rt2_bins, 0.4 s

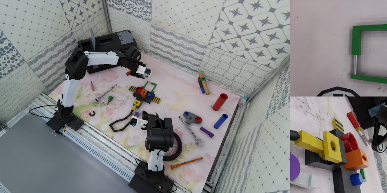R 259 -80 65, 55 79 -28, 55 -9 83, 0. L 496 74 85, 42 -44 -79, -90 -11 -42, 49. Camera -131 -339 964, 46 30 -84, 54 -84 0

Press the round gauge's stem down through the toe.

0 128 128 128 128 128 128 255 87 118 140 95 143 140 239
